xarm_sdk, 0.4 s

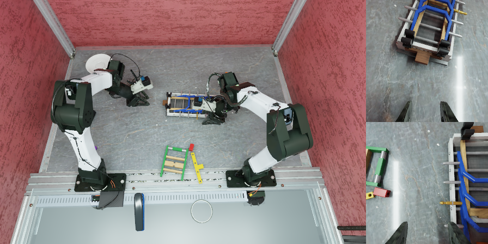R 248 -127 89, 1 58 -82, 100 -7 -4, 52. L 354 129 71, 1 -71 -70, -98 -15 14, 34. Camera -195 -17 917, 46 -2 -89, -3 -100 0
right.set_servo_cartesian([247.9, -127.0, 89.4, -177.2, -35.2, 84.4])
right.set_gripper_position(446)
left.set_servo_cartesian([353.6, 129.3, 71.1, 168.7, -44.4, -73.3])
left.set_gripper_position(291)

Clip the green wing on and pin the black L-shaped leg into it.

right.set_servo_cartesian([208.5, -86.7, 83.1, -179.3, -27.1, 79.6])
right.set_gripper_position(289)
left.set_servo_cartesian([338.3, 200.3, 72.0, 166.4, -32.7, -58.5])
left.set_gripper_position(289)
